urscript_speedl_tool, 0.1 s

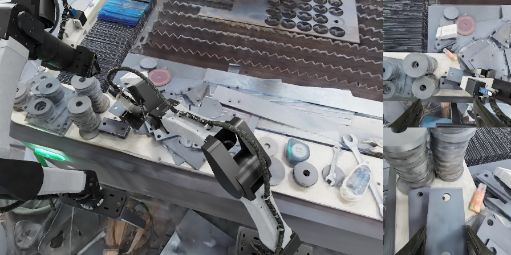R -217 668 414, -67 64 38, 49 0 87, 49. L -280 466 427, 10 90 43, 97 1 -25, 66. Camera 753, 0 88 47, 100 0 0

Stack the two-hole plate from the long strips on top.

speedl(in_tool([0.020, -0.078, 0.043, 0.00, 0.04, -0.02]), a=5) # right
rq_move(174) # right
speedl(in_tool([0.000, 0.000, 0.000, 0.00, 0.00, 0.00]), a=5) # left
rq_move(74) # left
